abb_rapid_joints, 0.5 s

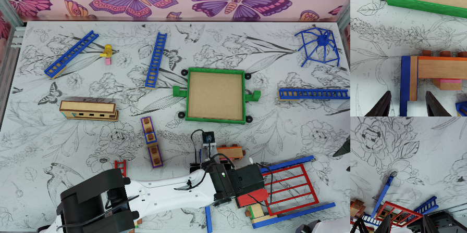R joints -38 96 70 -76 -10 9, 212 -429 102, -7 27 -96, -74 -65 -13, 43. L joints -72 123 87 -46 -30 -75, 209 -82 42, 51 3 -86, 9 -100 1, 50. Camera 3 2 866, 40 0 -92, 0 -100 0
T_ROB_R: MoveAbsJ [-37.7,96.1,70.0,-75.8,-9.8,9.2], vmax, fine, tool0;
T_ROB_R: g_MoveTo 43.3;
T_ROB_L: MoveAbsJ [-72.4,122.8,87.3,-46.2,-29.7,-75.5], vmax, fine, tool0;
T_ROB_L: g_MoveTo 50.1;

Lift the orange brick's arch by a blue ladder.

T_ROB_R: g_MoveTo 44.1;
T_ROB_L: MoveAbsJ [-71.6,125.7,86.2,-42.6,-29.5,-73.5], vmax, fine, tool0;
T_ROB_L: g_MoveTo 51.1;
